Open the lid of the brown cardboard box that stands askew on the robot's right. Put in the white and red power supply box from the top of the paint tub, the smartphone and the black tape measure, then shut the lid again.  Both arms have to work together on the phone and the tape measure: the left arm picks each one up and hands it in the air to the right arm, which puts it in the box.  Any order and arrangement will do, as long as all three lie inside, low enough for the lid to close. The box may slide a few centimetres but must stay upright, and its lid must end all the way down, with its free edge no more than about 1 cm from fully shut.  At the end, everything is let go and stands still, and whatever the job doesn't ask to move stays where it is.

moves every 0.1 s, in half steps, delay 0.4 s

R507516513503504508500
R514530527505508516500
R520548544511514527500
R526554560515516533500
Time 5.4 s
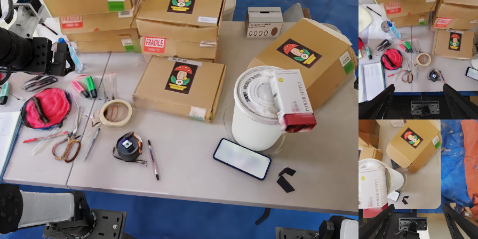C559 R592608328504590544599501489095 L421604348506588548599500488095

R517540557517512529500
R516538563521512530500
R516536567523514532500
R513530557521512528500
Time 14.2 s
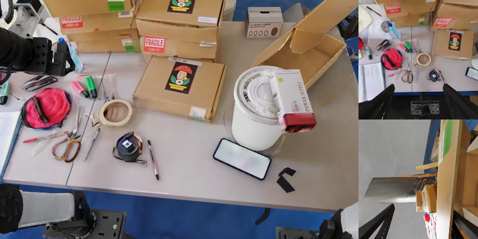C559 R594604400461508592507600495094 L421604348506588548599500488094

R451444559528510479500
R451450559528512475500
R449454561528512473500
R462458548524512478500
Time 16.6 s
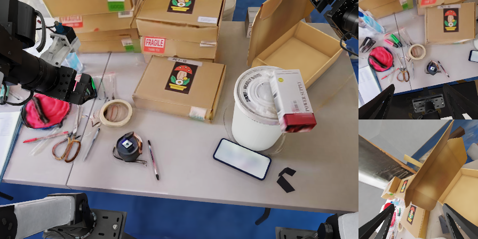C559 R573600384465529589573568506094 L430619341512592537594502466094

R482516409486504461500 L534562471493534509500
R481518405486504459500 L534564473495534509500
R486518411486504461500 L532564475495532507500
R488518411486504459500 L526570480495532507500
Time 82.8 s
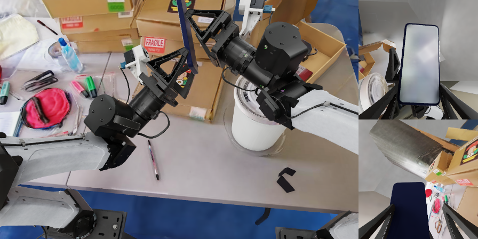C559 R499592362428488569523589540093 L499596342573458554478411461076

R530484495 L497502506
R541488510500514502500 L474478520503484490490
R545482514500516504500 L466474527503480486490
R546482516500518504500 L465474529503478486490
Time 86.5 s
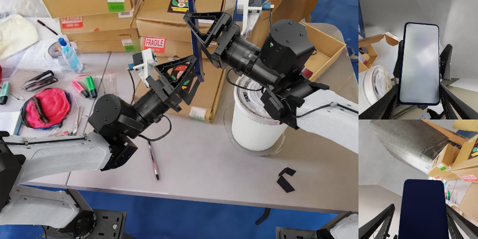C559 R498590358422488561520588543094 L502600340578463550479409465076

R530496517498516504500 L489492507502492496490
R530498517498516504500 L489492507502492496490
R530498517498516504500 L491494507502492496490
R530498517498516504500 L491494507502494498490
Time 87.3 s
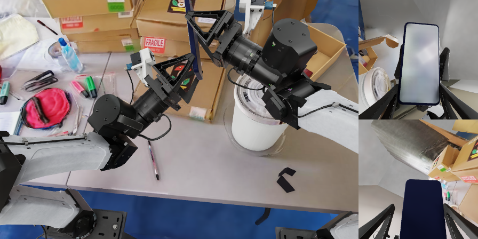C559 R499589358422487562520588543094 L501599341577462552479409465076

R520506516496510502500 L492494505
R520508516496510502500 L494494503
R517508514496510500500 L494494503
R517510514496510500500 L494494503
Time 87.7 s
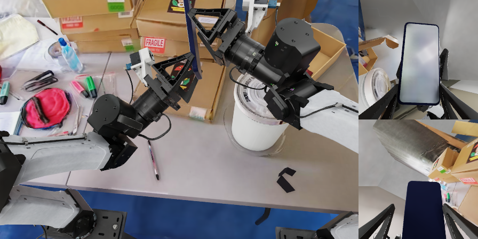C559 R500588359424486563520587544094 L501599341576462552479409464076

R517510514494510501500 L496494500
R517510514496510500500 L496494500
R509512515494504501500 L496494500
R501516514492500501500 L496494500
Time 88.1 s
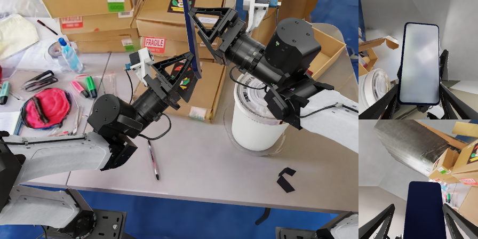C559 R500588359424485563520587544094 L501599342576462553479409464076

R495516514492496501500 L496494500
R489518515490492499500 L496494500
R486520517490490499500 L496494500
R484520520490490499500 L496494498
R486522519488492499500 L498496498
R484524518488492499500 L500496496
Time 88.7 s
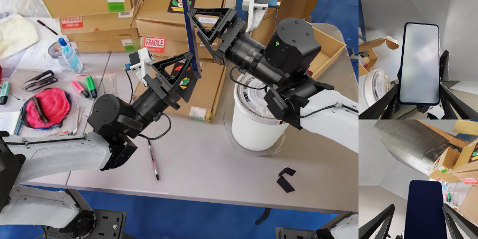C559 R500588358422486561519587545094 L501599342575462553479409465076

R482526518488490499500 L501496494
R482526518488490497500 L501496494
R485526515488492497500 L503496492
R489526513488494497500 L505496489504506500490
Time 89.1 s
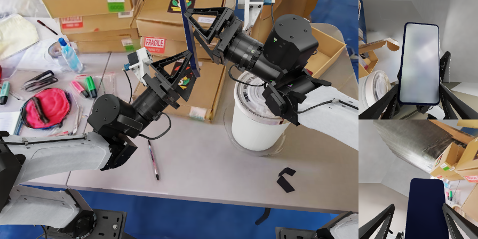C559 R498588358419486557517588545094 L500599343574462555479409465076

R491526513488496499500 L505496489504506500490
R491526513488496499500 L505496488504506500490
R491526513488496499500 L507496487504506500490
R491526513488496497500 L507496487504506500490
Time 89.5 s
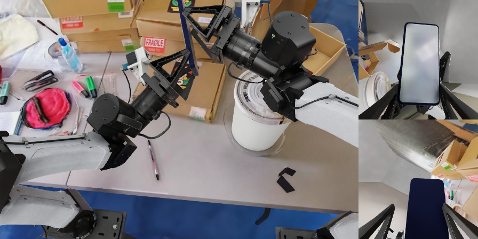C559 R497588359418486555516588545094 L499599344573462557480409464076

R491526513488496497500 L505496488504506500490
R491526513488496497500 L505496489504506500490
R491526513488496497500 L505496489504506500490
R491528513488496497500 L507496487504506500490
R491528513488498499500 L507496487504506502490
R491528513488498499500 L507496487504506500490
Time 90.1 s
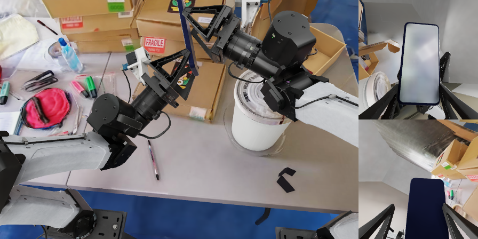C559 R497588359418486555515588545094 L499599344573461557480409464076

R491528515488498497500 L505496489504506500490
R491528515488498497500 L505496489504506502490
R491528515488498497500 L505496489504506502490
R491528515488498497500 L507496487504506502490
R491528513488498497500 L500496496504502500490
R491526513488498497500 L492496505502500502490
R495526509488498497500 L481496514504496502490
R497520508490500499500 L478496518504494502490
R501512508494502501500 L483496514
R503506510 L487496509504498500490
R503506510 L488496505504498500490
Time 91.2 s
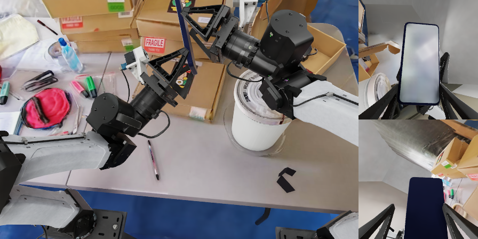C559 R496589360416487554515589544094 L498599345572462558480409464076

R503506510 L489496507
R505506510 L489496507504498500490
R505504510 L494496501
R505504510 L496496500504500500490
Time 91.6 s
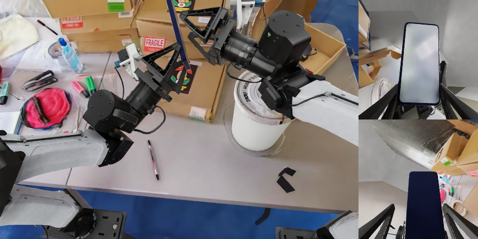C559 R495590359415489552514590542094 L494599349569462562482409463076

R505506510 L494496503
R505504510 L488496505504498500490
R505504510 L492496503
R505506510 L498496498
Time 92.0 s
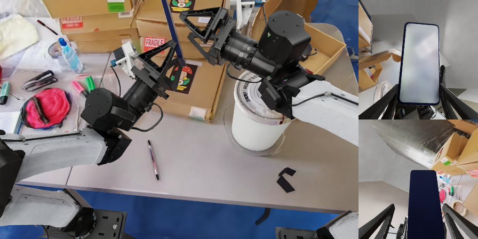C559 R495590359415489552514590542094 L492599351567462563483409462076

R505506510 L501496494
R505506510 L501496494
R505504510498506500500 L503496494
R505504510498506500500 L503496494
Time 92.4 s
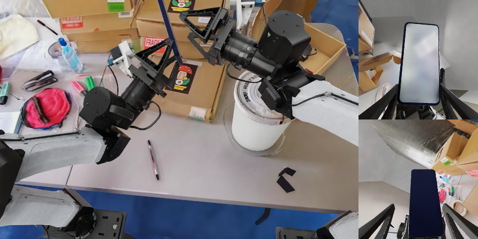C559 R495590359415489552514590542094 L490599352566462565484409462076

R505506510 L503496494
R505504510 L503496494
R503506510 L503496494
R503504510 L503496494
R505504510 L504498496
R505504510 L502500496
R505504510
R505504510
R505504510
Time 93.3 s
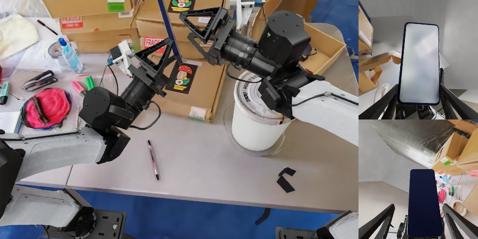C559 R495591359415489552514590542094 L490598352566460564483409461076

R503504510
R503504508
R503504506
R502500504
R502500504
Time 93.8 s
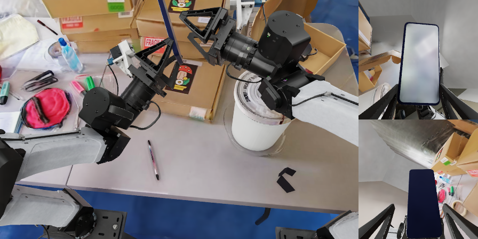C559 R495591360416489553514590541094 L491598352566460564483410461076

hold
L509502493498502502490
L517500484500506502490
L526500476498510502490
L533500469498512500490
L535500467498514500490
L530500471498512500490
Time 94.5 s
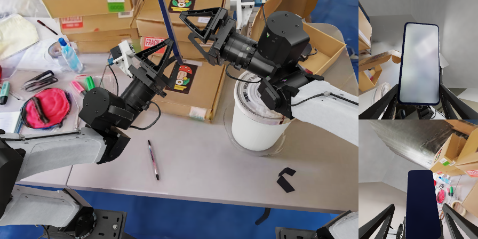C559 R495591360416489553515590541094 L491598352566460563483410461076

L520500480498508500490
L516500482498508500490
L516500482498508500490
L516500482498508500490
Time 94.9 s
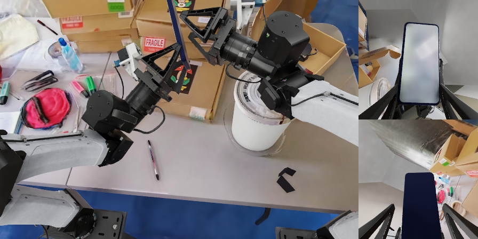C559 R495591360416490554515590541094 L495598348570460559481410462076

L518500480498508500490
L518500480498508500490
L516500482498506500490
L513500487
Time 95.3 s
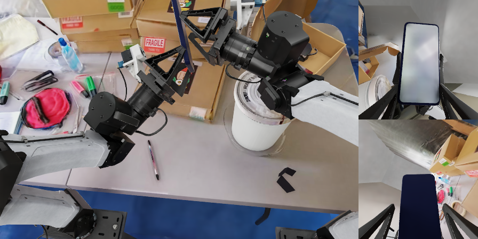C559 R495591360416490554515590541094 L497598346572460557480410462076

L509500491
L505500493
L504500496
L504500496
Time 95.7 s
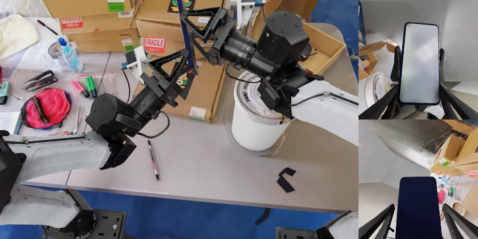C559 R495591360416490554515590541094 L499598343574460555479410463076

L504500496
L504500496
L504500496
L504500496
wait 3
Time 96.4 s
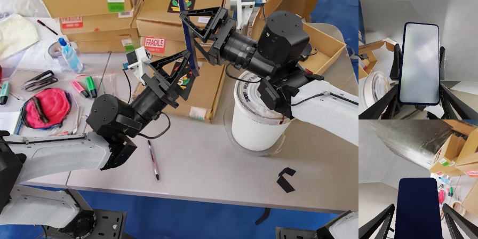C559 R495591360416490554515590541094 L500598342574460554479410463076

hold
hold
hold
hold
R500500500500500500493
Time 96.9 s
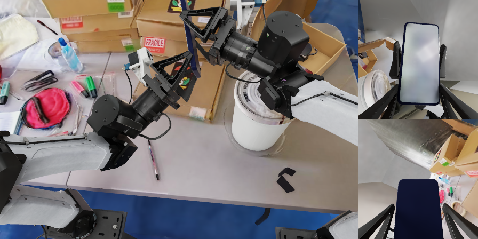C559 R495591360416490554515590541094 L500598342575461554479409463076

R500500500500500500493
R500500500500500500486
R500500500500500500486
R500500500500500500486
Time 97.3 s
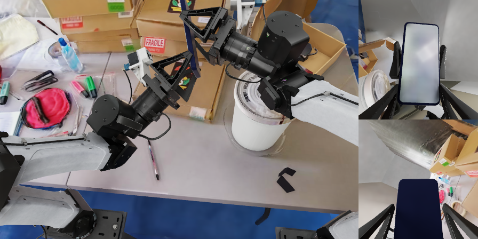C559 R495591360416490554515590541093 L500598342574461554479409464076

R500500500500500500486
R500500500500500500486
R500502500500500500493
R500500500500500500493
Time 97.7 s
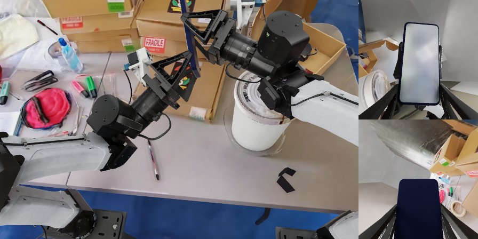C559 R495591360416490554515590541076 L500598342574461555479409464076

R500500500500500500493
hold
hold
hold
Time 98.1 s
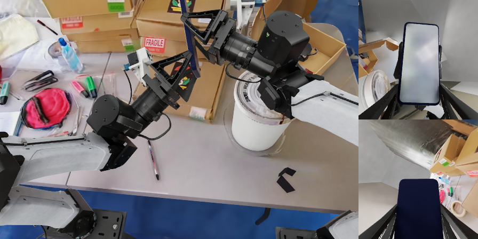C559 R495591360416490554515590541076 L500598342574461555479409464076

L500498500500502500519
L500498500500502500519
L500500502500500500513
R502492496 L502508504
R502492496 L502508504
R502492498 L502508504
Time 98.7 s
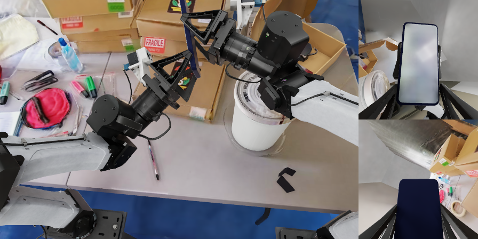C559 R495592361416491554515590540076 L500598342574460554479410463087

R526488482 L481520490
R551486465 L459530474
R547486462 L462530475
R569478462508502495490 L456522480497502510500
R575470461511500493490 L453528490494502521500
R586476454513498489490 L445548491487502533500
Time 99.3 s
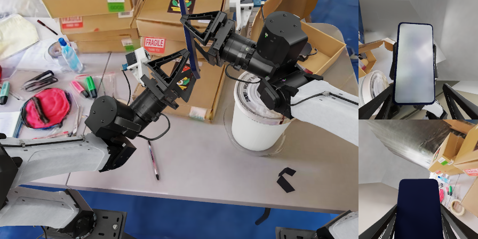C559 R496593360416492554515591538076 L498598341574460554479410463093

R563480460513498491490 L472560497483504534500
R557490469512496483490 L491576507476506540500
R562500480512496475490 L498586518472506547500
R577508483511498469490 L486586525468504551500
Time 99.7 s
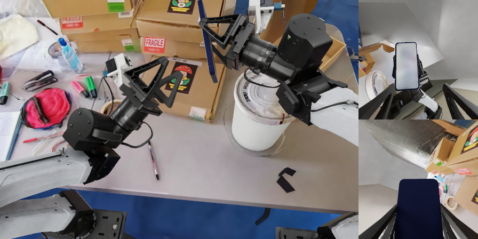C559 R507593358418495557519591537076 L488595336572456553478412457093

R561494484512498475490 L491564517476504540500
R556480479516496474490 L493552513477506538500
R558474479520494472490 L491554515476506540500
R572478479521494468490 L480554520474504543500
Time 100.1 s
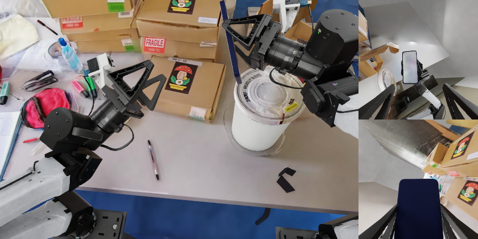C559 R519594357418501558528588538076 L481596335576466555490410458093

R558478481518496474490 L487550513475504534500
R552484479518494472490 L487548507477506534500
R554488479515492470490 L483548508475506536500
R569488482517494466490 L471544513476504540500
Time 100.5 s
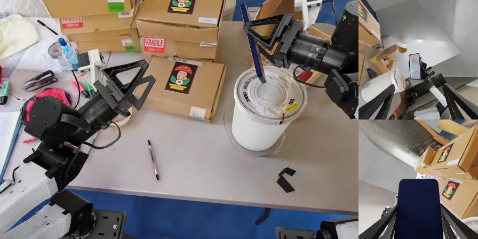C559 R533596359422512561542583538076 L476598337579481558507408461093

R555488485514494473490 L480542506477504530500
R551504487510492473490 L482546502477506530500
R554518493507492471490 L478550502475506532500
R566520496507492467490 L466540505475502536500
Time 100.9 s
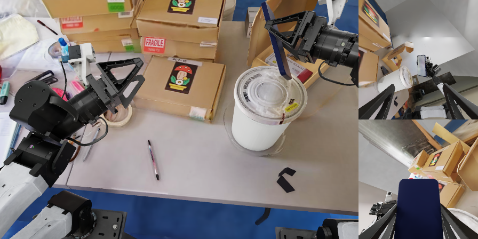C559 R543595359425519563552575540076 L472598338580492559519409462093

R548510494508492475490 L478536504478504528500
R542514496508490473490 L478544500477504530500
R544520500507488471490 L472550501473504533500
R551524507507488469490 L464542503475502534500
